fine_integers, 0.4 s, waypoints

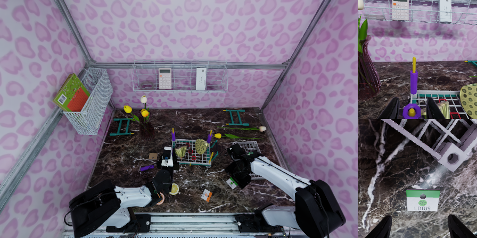R 190 -222 52, 1 1 -100, -80 -59 -1, 67. L 286 111 194, 100 -8 -2, -8 -100 0, 33. Camera -81 59 886, 63 1 -77, 0 -100 -1
19040,-22213,5208,-27934,14093,-80,6702,28647,11086,19408,21998,-938,21652,3272

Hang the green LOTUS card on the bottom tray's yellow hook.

19102,-22411,2254,-27813,14182,-205,6780,27695,11491,19199,22235,-808,21647,3366
